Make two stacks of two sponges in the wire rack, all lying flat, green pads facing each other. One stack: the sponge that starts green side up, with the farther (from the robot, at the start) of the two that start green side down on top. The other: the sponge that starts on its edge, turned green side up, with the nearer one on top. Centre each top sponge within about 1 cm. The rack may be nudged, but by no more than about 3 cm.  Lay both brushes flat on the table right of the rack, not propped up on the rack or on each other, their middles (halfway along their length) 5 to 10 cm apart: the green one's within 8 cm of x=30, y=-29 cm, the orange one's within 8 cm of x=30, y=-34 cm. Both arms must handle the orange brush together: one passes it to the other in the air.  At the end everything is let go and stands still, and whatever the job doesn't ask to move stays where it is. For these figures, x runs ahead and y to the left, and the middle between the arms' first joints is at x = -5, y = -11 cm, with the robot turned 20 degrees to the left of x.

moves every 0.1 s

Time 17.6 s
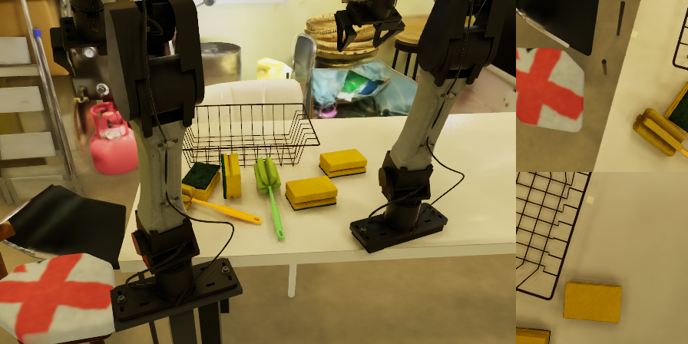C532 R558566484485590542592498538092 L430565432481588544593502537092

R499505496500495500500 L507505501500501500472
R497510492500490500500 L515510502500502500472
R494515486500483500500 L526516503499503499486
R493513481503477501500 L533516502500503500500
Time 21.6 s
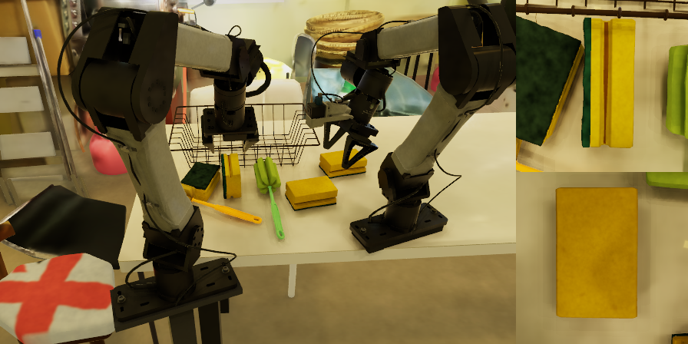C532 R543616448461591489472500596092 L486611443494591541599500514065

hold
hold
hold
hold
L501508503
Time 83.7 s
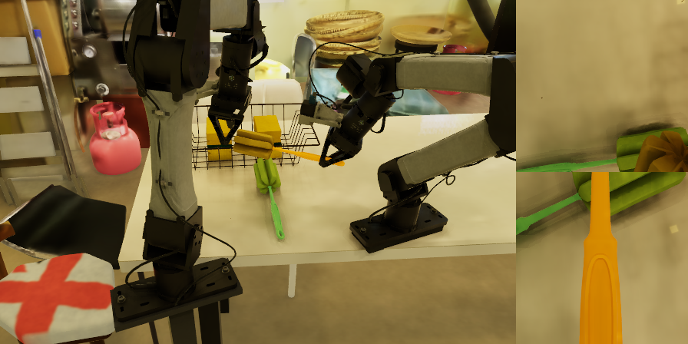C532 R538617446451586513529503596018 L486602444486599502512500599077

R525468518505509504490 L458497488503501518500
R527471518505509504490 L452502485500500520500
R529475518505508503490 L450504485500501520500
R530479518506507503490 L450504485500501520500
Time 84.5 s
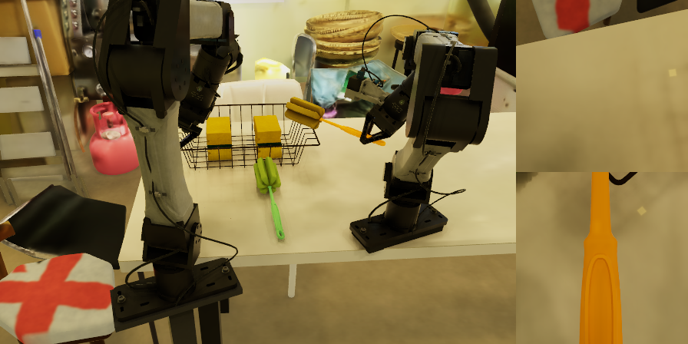C532 R562609456458585530560502580018 L461601435456590507512498599077

R533500518505508501490 L468501490498502515500
R534502518505508500490 L479502493497502511500
R534506519505509500490 L487503496497501507500
R533510518504509500490 L490504497497501505500
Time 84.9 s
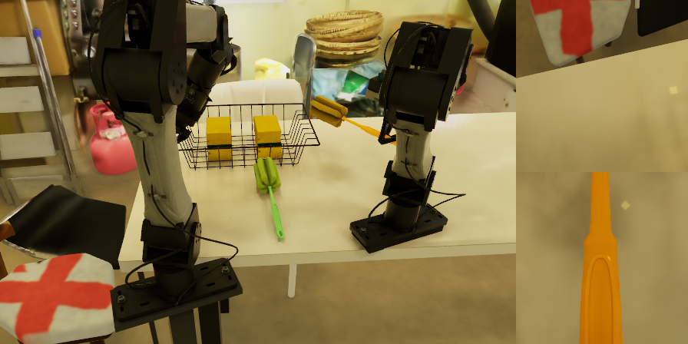C532 R575612461463585537571500571018 L457601434450586508513498599077

R531515516503509501490 L491504497497500505500
R529520513502510502490 L492504497497500504500
R525527509501510503490 L493503497498500504500
R522532507499509504490 L496503498
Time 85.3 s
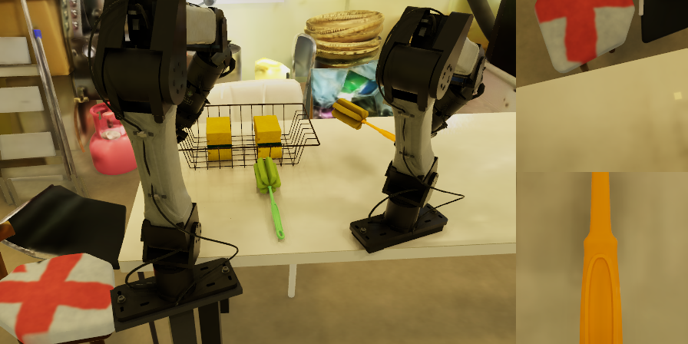C532 R587619467470585544579497561018 L455601433447585507513500599077

R520534506499509504490 L498502499
R518533505499510504490
R509524501499508505490
R506522499498508505490
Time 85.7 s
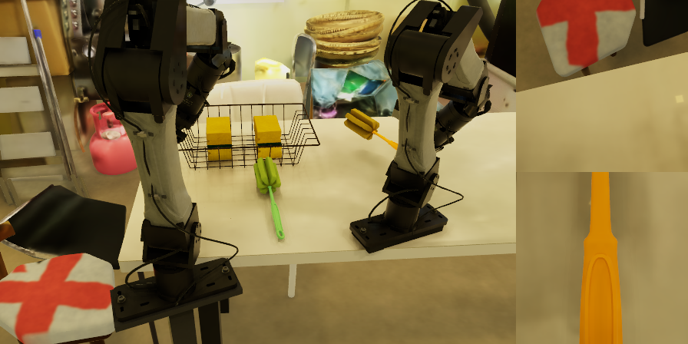C532 R593628469474585546583496555018 L454601433446584506513501599077

R506521500498508505490
R505522500498508505490
R503520498498507505490
R501515497498506505490
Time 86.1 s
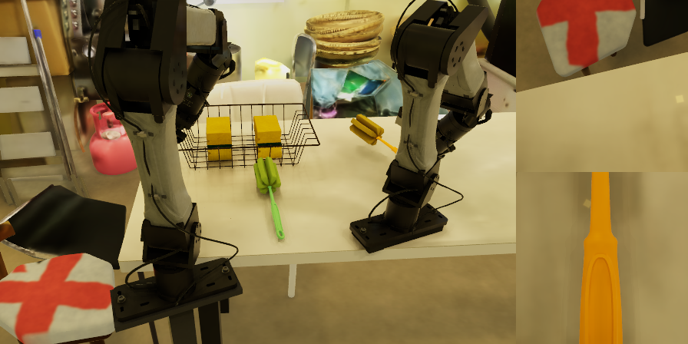C532 R596633471476584548586496550018 L454601433446584506513501599077

R499513496498505504490
R498513497498504504490
R498514496498504504490
R497514496498503504490
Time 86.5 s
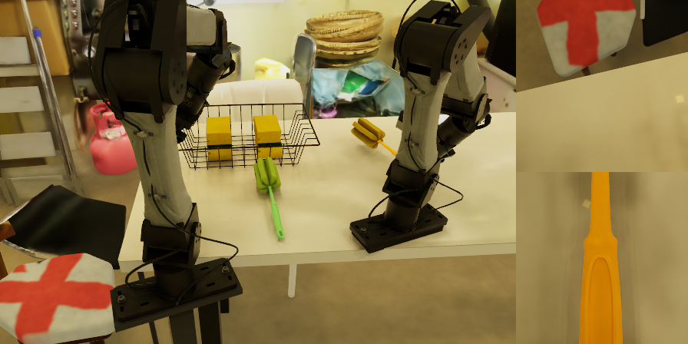C532 R596636471476584548587497549018 L454602433446584506513501599077

R497514496498503503490
R497513496498503503490
R497511495498503504490
R497508495498503504490
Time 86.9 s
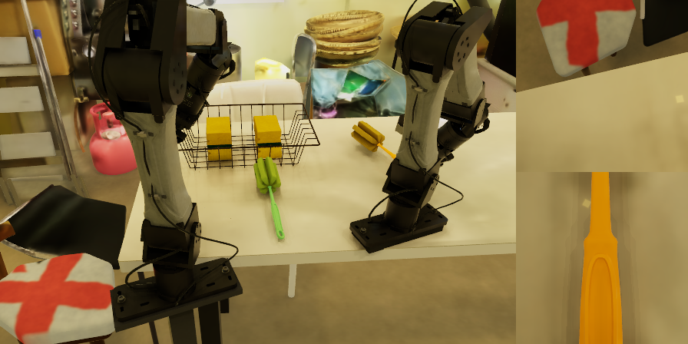C532 R596638471476584548588497548018 L454602433446584506513501599077

R497506496499502503490
R498505497499502503490
R498505497499502503490
R498505497499502503490
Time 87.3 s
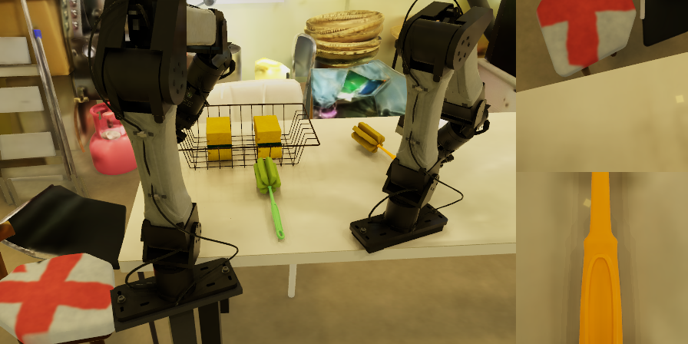C532 R596639470476585548588498547018 L454602433446584506513501599077

R498504497499502502490
R498502499
hold
hold
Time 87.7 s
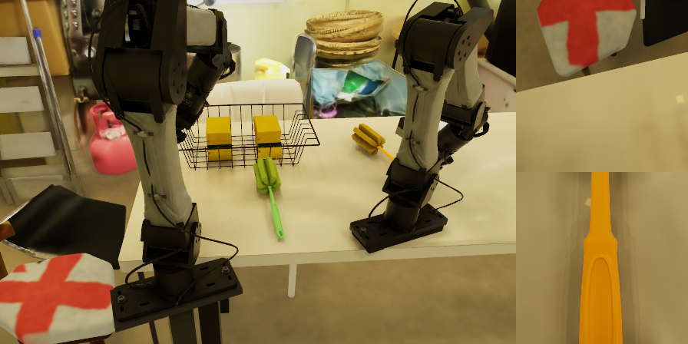C532 R596640470476585547589500546018 L454602433446584506513501599077

hold
hold
R499500500500500501523
R499500500500500500523
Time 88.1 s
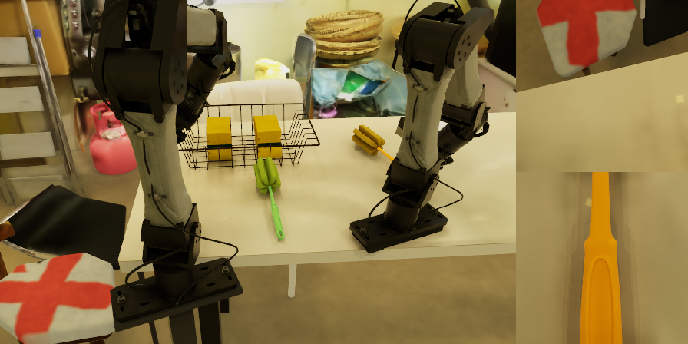C532 R596640470476585547589500546031 L454602433446584506513501599077

R499499500500500500518
hold
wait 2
R504489504502499499500
R507479507503499497500
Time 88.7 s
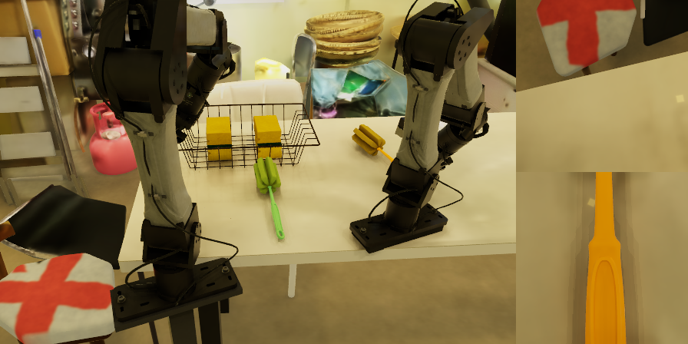C532 R595640469474585546589503545040 L454602433446584506513501599077

R509465509504499496500
R512453512506500494500
R504452506505500494500
R495457499503501494500
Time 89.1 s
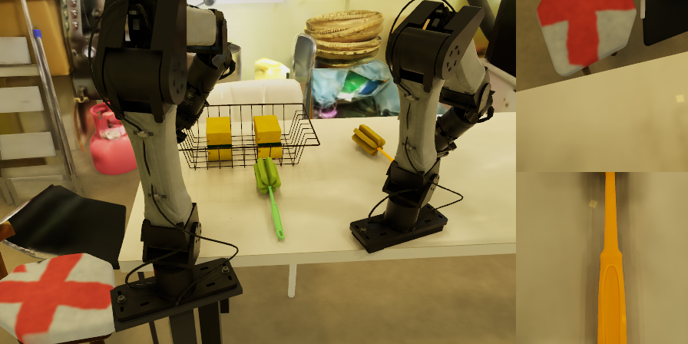C532 R594629468475585547589502545040 L454602433446584506513501599077

R486464493502502494500
R481469490500503494500
R479473486499505494500
R477478483497506495500
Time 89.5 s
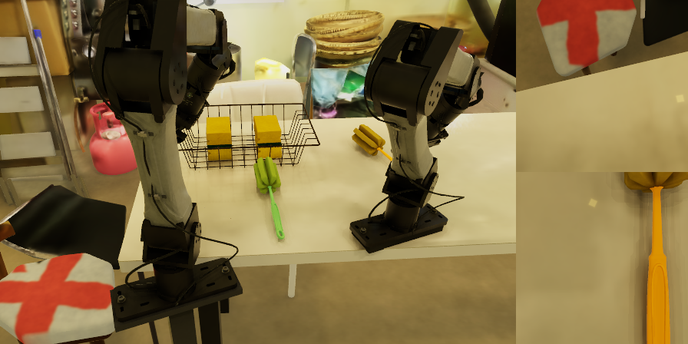C532 R586621464477585547590500544040 L454602433446584506513501599077

R476481482496507495500
R476484480495508496500
R477485479495509496500
R477484480496510496500
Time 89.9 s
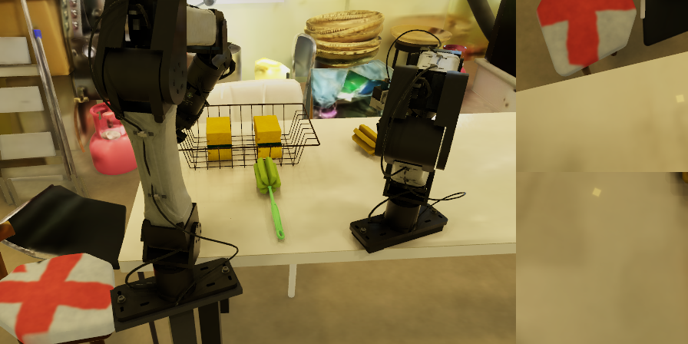C532 R573616455479588543590500544040 L454602433446584506513501599077

R478483481497512495500
R479482482497514495500
R482481483498518496500
R484481485499522496500
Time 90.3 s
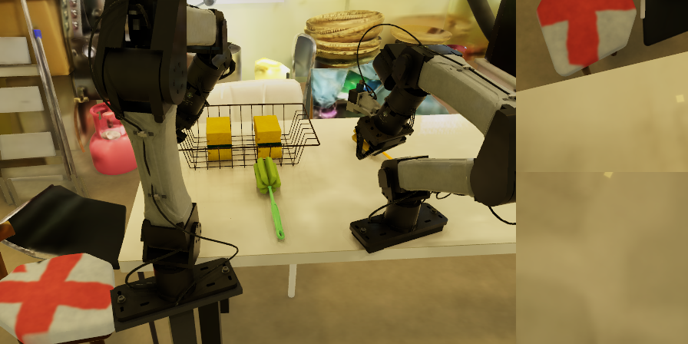C532 R560613444480592534586500551040 L454602433446584506513501599077

R484480488502525497500
R483479493504527498500
R480479496505529499500
R475478496506527501500
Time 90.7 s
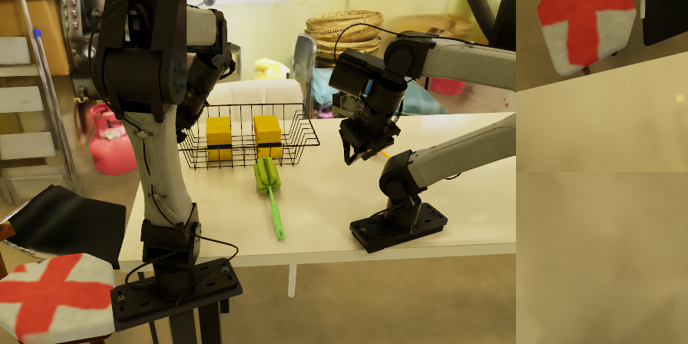C532 R553611436491595529590495544040 L454602433446584506513501599077

R469479495506524504500
R466480493505521505500
R464482490504518505500
R463483487503515505500
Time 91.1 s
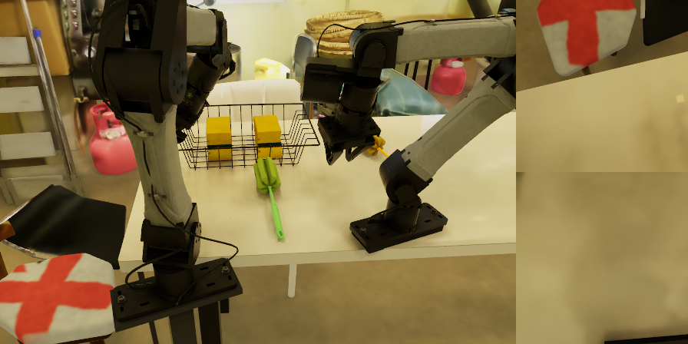C532 R542608429497596529595493531040 L454602433446584506513501599077

R462485485502513505500
R461487484502511505500
R459488482501509505500
R457490481500508505500
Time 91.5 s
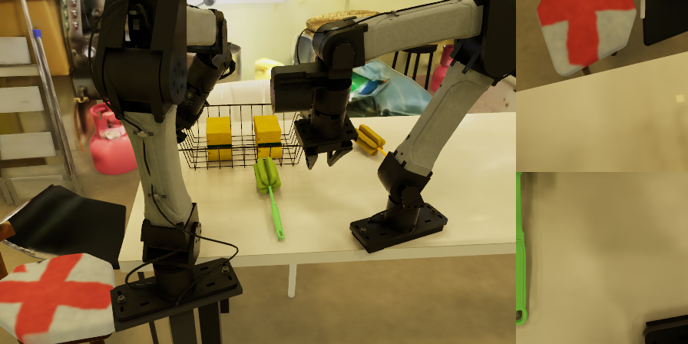C532 R532607423502596528597492522040 L454602433446584506513501599077

R457493480499508505500
R458495480499507505500
R469495486500505505500
R474500491500504505500
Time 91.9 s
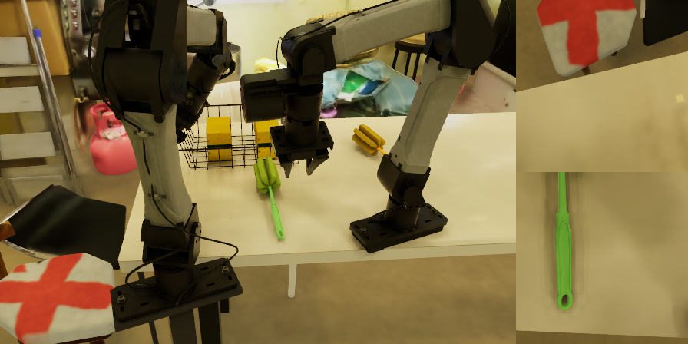C532 R522608417503597525599493516040 L454602433446584506513501599077

R476504494500503505500
R476506494501501504500
R481503496
R486502499502500503500
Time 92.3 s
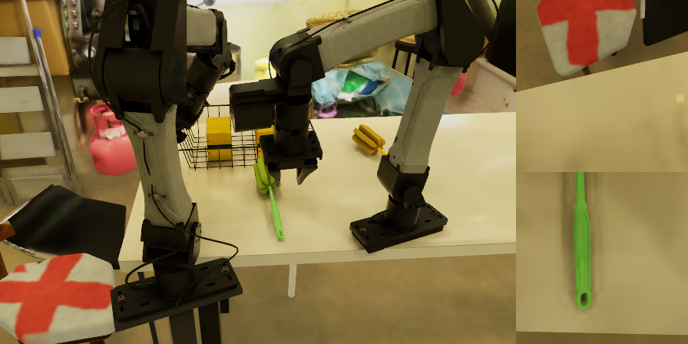C532 R518612415503597523599494513040 L454602433446584506513501599077

R489503502502500503500
R491504504503499502500
R495506505503499501500
R498508506504499500500
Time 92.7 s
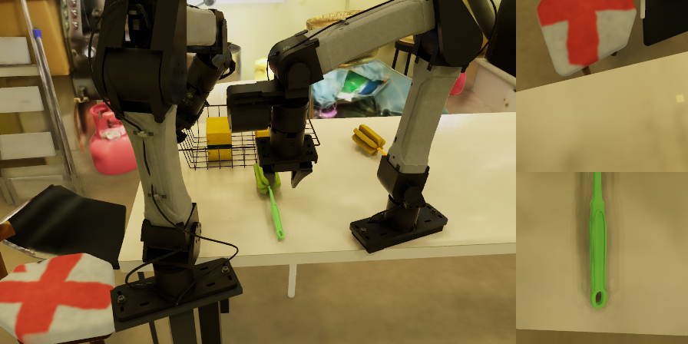C532 R515613414499598522599498513040 L454602433446584506513501599077

R499509507504499499500
R499509508504499499500
R499507508504499499500
R499504508504499499500
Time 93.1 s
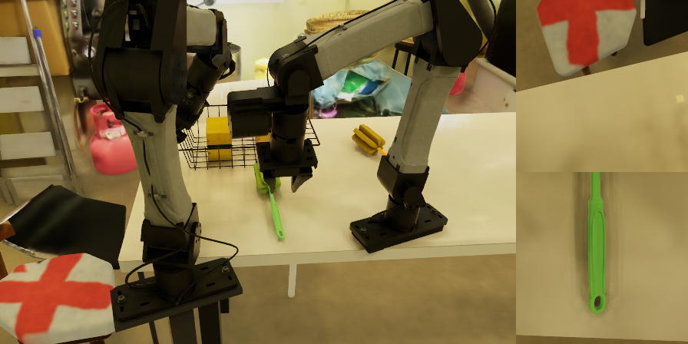C532 R515616414500598522599497513040 L454602433446584506513501599077

R499502507504499499500
R498501507504499499500
R498501507504499499500
R498501507504499500500
R498500507503499500500
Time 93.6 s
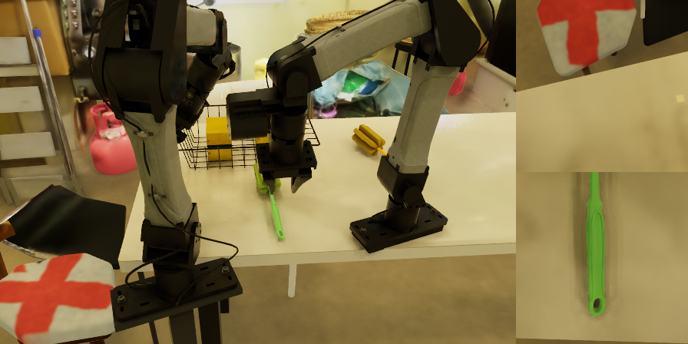C532 R515616414500597523599497513040 L454602433446584506513501599077

R499500506503499500500
R499500505
R500500503
hold
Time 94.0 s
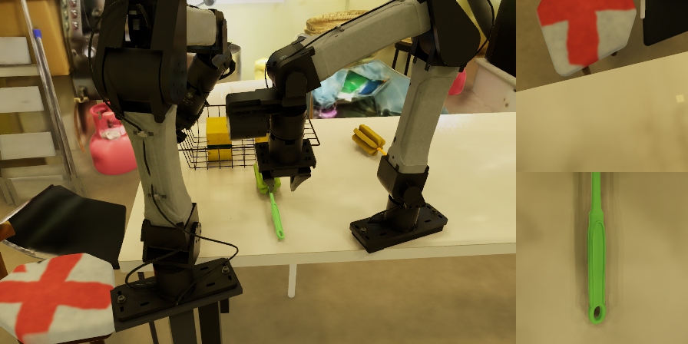C532 R515616416500597525599496514040 L454602433446584506513501599077

hold
hold
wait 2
R499506503
R498513507
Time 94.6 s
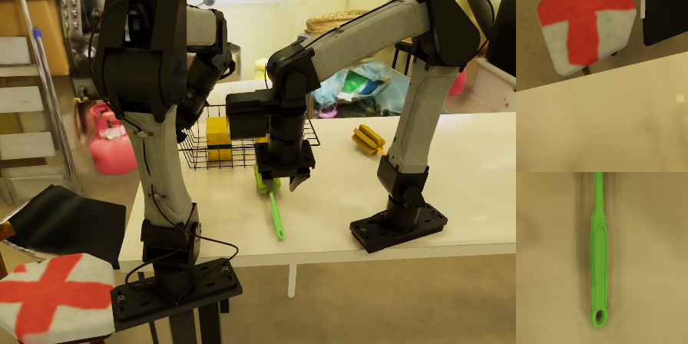C532 R514617416499597525599497513040 L454602433446584506513501599077

R498522513
R498528516
R499532518
R499532518
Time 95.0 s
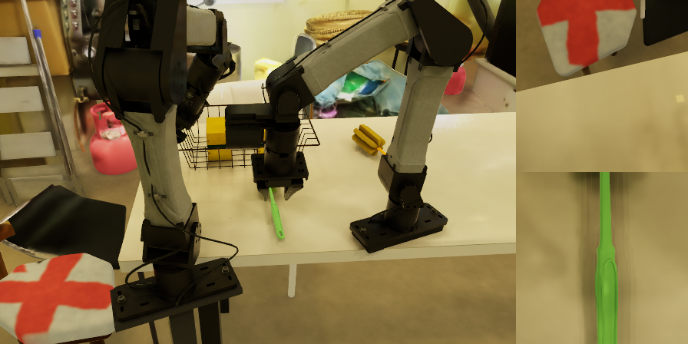C532 R512627422498597525599499511040 L454602433446584506513501599077

R500532516500499498500
R500533515
R501529511500498497500
R502525509500498497500
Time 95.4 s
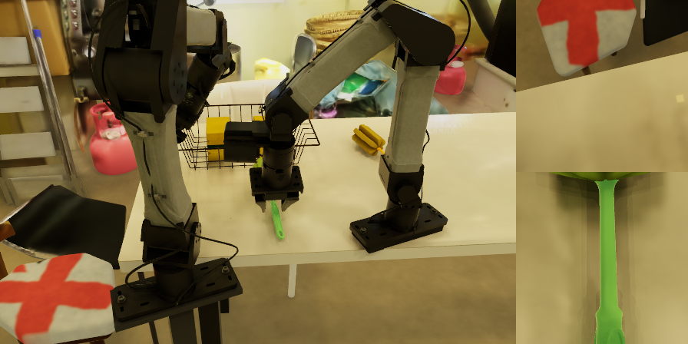C532 R511638427499597525599498511040 L454602433446584506513501599077

R502515504
R502506502
R501501500500499499495
R499500500500499500495
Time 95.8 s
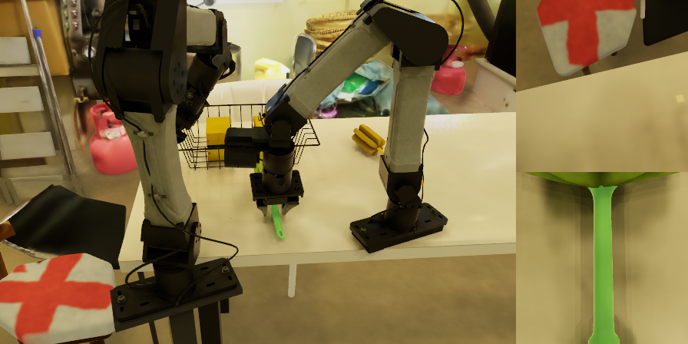C532 R512640428500597525599497512037 L454602433446584506513501599077

R499501499500500500493
hold
R500501500500500500467
R499500500500500500469
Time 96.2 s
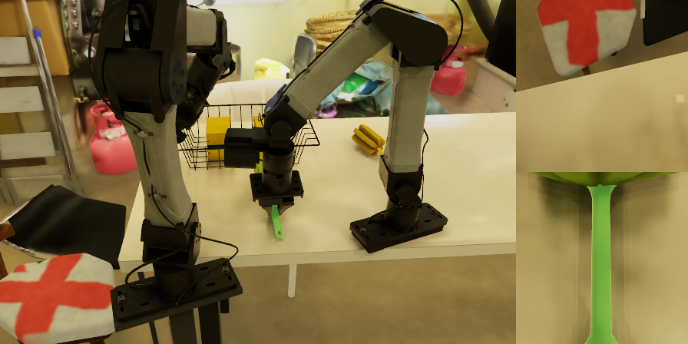C532 R512641428500597525599497513019 L454602433446584506513501599077

R499500500500500500482
R500500500500500500482
R499500500500500500482
R503494496
R508488493500499502490
R514478489
R520468486
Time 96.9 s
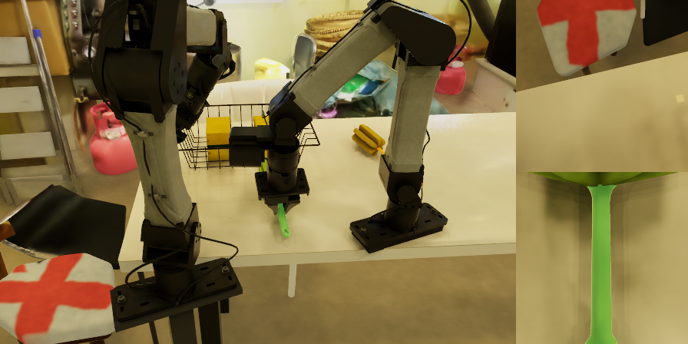C532 R516638427502597525599495514019 L454602433446584506513501599077

R512464486499501505490
R503465488499502507490
R496476491499502507490
R489481493499501508490
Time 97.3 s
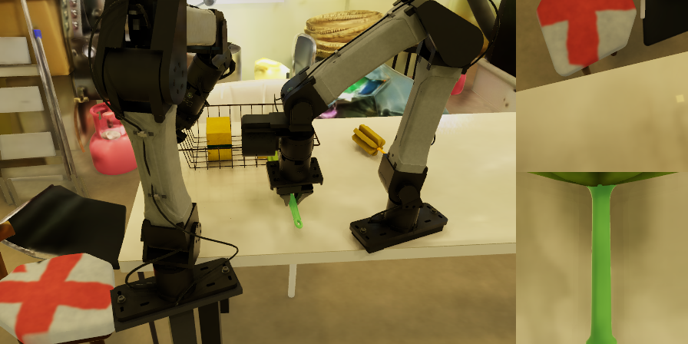C532 R520631425501597525599495514019 L454602433446584506513501599077

R490486495499501507490
R491487495499501506490
R491487495499501506490
R491487495499501506490
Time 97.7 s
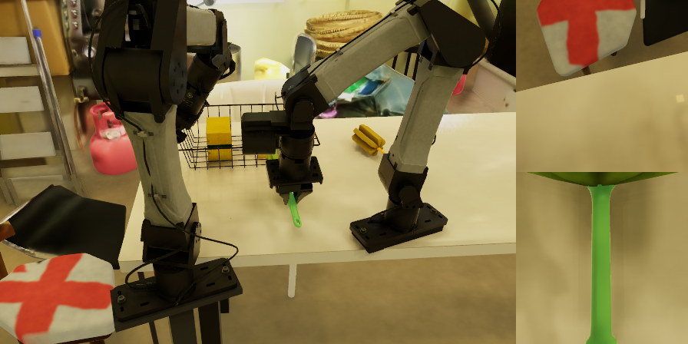C532 R520629424500597525599497513019 L454602433446584506513501599077

R491489496499500505490
R495494497
R498498498
hold
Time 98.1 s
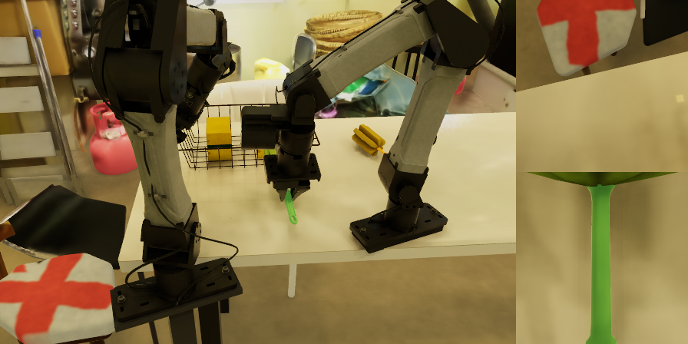C532 R518627424496597525599500513019 L454602433446584506513501599077

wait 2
R500491499
R501482500
R502471503
R504464505
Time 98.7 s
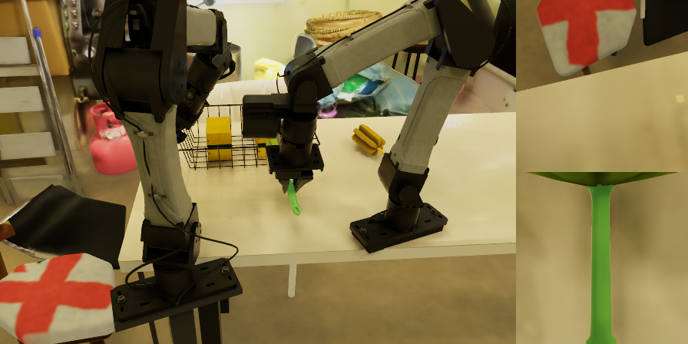C532 R520620423498597524599499513019 L454602433446584506513501599077

R510466512500497501490
R515470517500496501490
R523480524500494500490
R527487527500492499490
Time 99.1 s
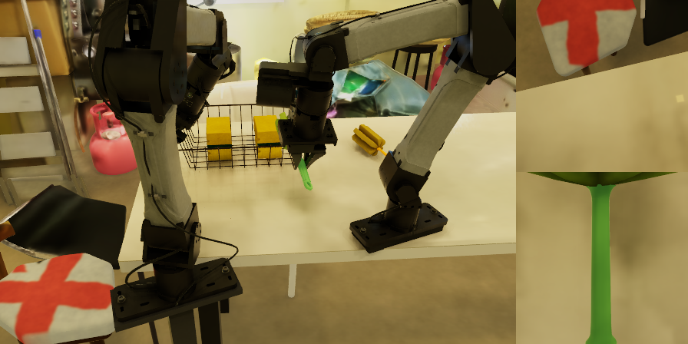C532 R525610429494597524599503513019 L454602433446584506513501599077

R531494528500490498490
R536502527500488495490
R540509526499487493490
R540512525499486492490
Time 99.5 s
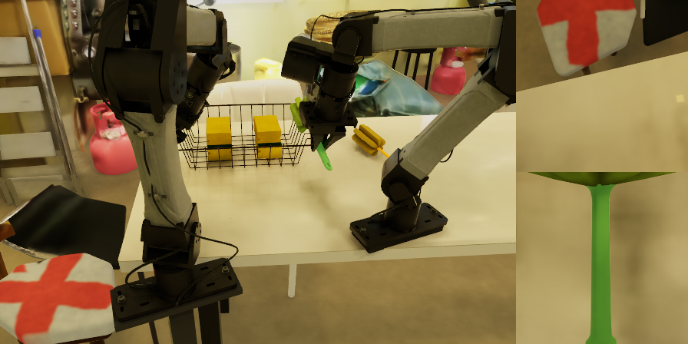C532 R535606439491596525599505517019 L454602433446584506513501599077

R539514524498485493490
R538515523498485493490
R537516521497484493490
R534516521497483494490
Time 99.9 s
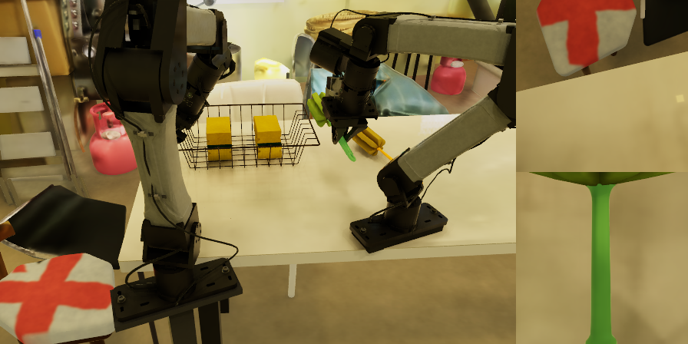C532 R548607449493597525598502520019 L454602433446584506513501599077

R533518521497482495490
R532519520496481496490
R531521519496481496490
R530522519495481497490
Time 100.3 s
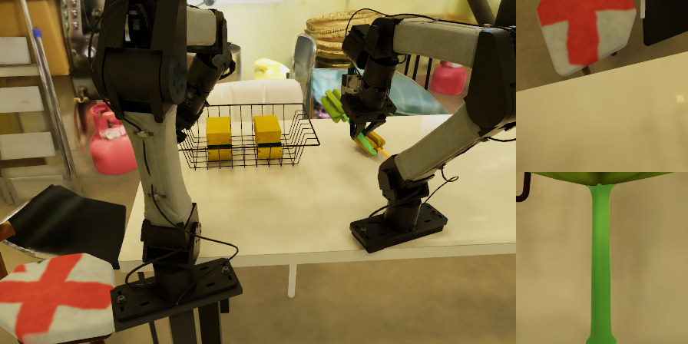C532 R560609458494596526596499526019 L454602433446584506513501599077

R529526518494481497490
R528528517494482498490
R525533515495483499490
R522538512495484500490
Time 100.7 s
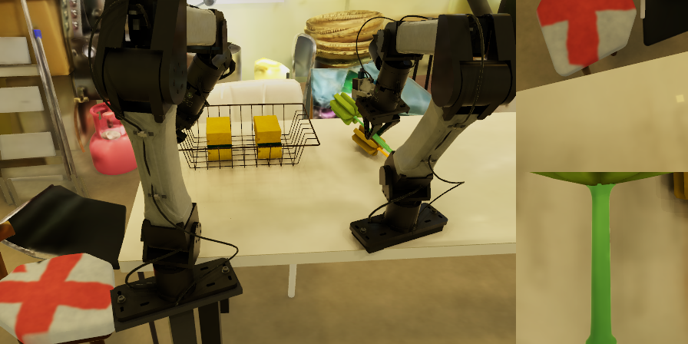C532 R570614468495597525594496535019 L454602433446584506513501599077

R517545506494486501490
R512548501494489501490
R505539495494491502490
R501536492494493502490
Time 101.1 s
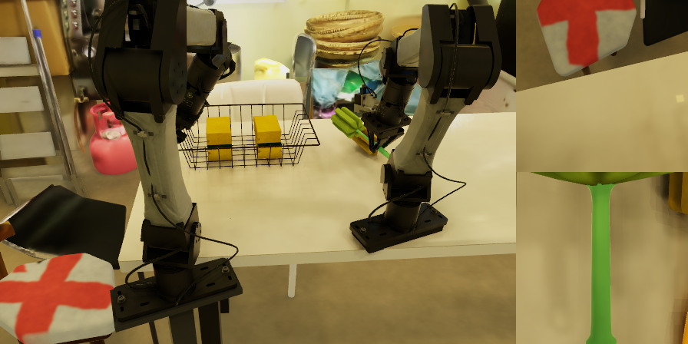C532 R574625471494597523590495543019 L454602433446584506513501599077

R500534493495495502490
R500535491494497503490
R501532489494498503490
R500525489495498503490
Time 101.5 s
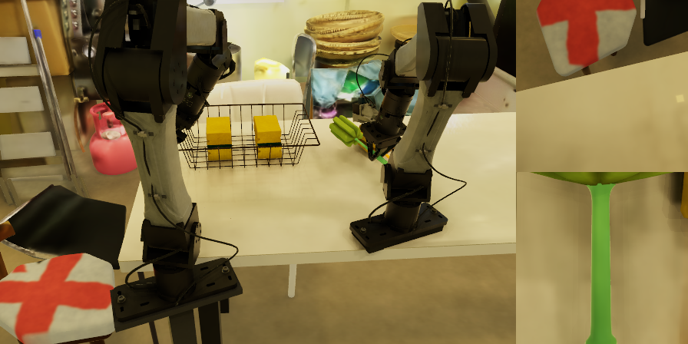C532 R575631472494597523589495545019 L454602433446584506513501599077

R499523488495498503490
R499522489495499503490
R499523488495499502490
R498523488495499502490
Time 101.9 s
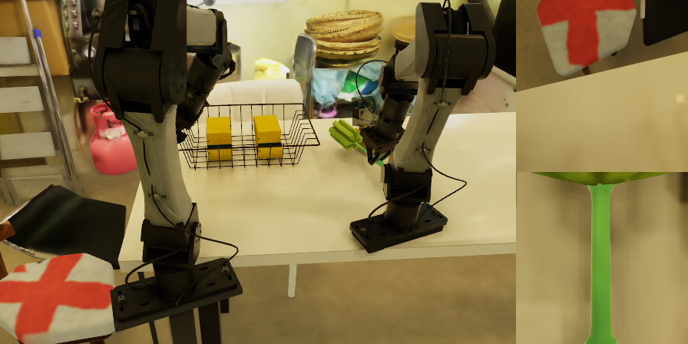C532 R575634473493597524589495545019 L454602433446584506513501599077

R499523488495499502490
R499523488494499502490
R498520487494499503490
R499517487495499502490
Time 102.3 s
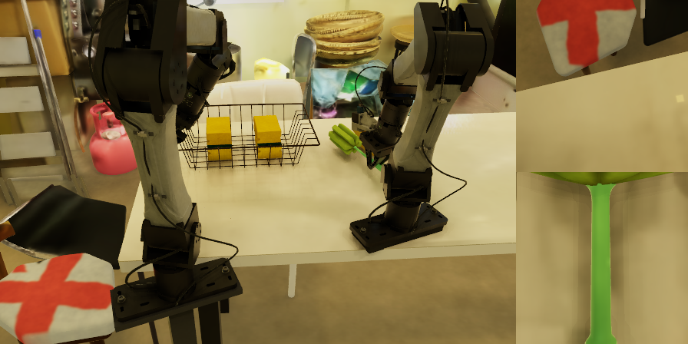C532 R575637472493597523589495545019 L454602433446584506513501599077

R499514488495499502490
R499513488495499502490
R499513489495499502490
R499513488495499502490
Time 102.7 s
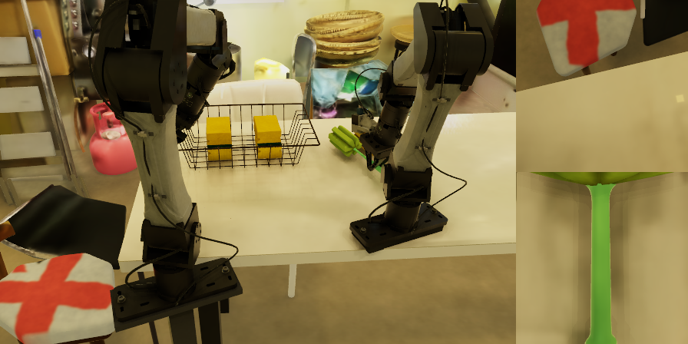C532 R575638471493598521589496545019 L454602433446584506513501599077

R499510491496499502490
R499506494
R499503498
R499502498
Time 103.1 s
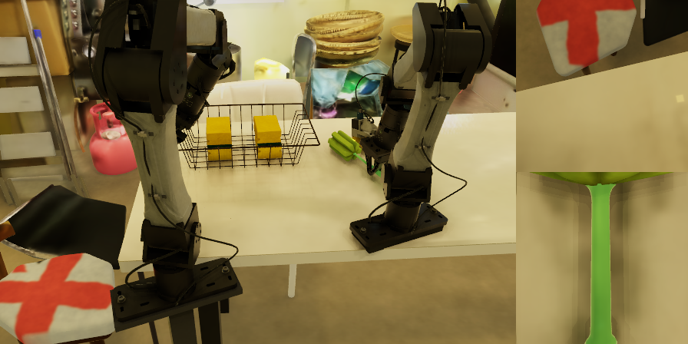C532 R575640470492598519589499546019 L454602433446584506513501599077

R499502498
hold
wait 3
R500500500500500500522
R500500499500500500522
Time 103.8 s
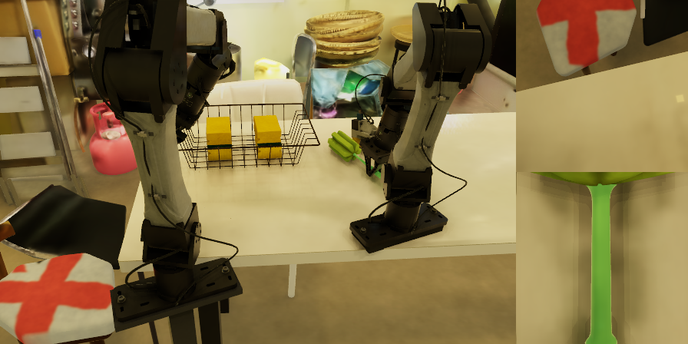C532 R575640469491598518589499546031 L454602433446584506513501599077

R500500500500500500518
R500499501
R500498502
R500498502
R501488506503500500500
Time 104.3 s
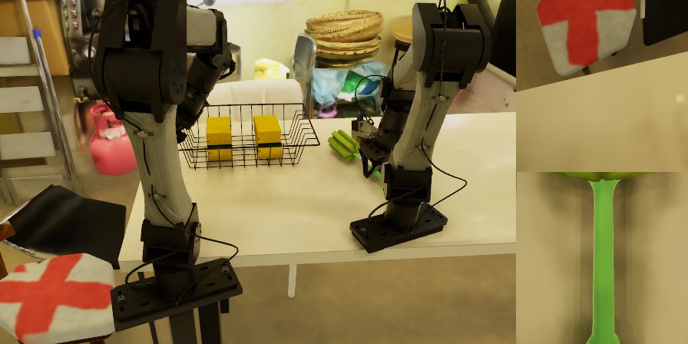C532 R575641469491598518589500546040 L454602433446584506513501599077

R501478511505500500500
R501464513505500499500
R502451517508500499500
R509450517510500500500
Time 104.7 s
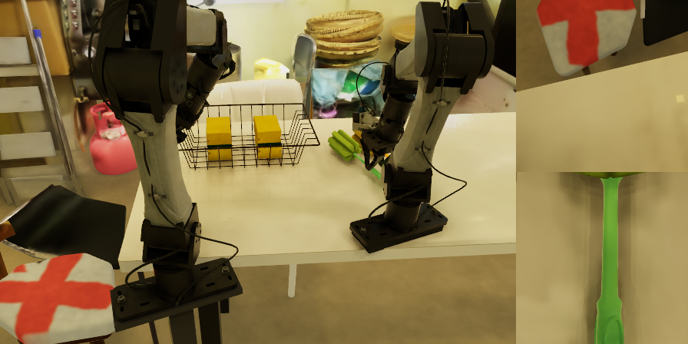C532 R575633468491598516589501546040 L454602433446584506513501599077

R516453515511500501500
R524458513511500502500
R527460512512498503500
R529462511513496503500
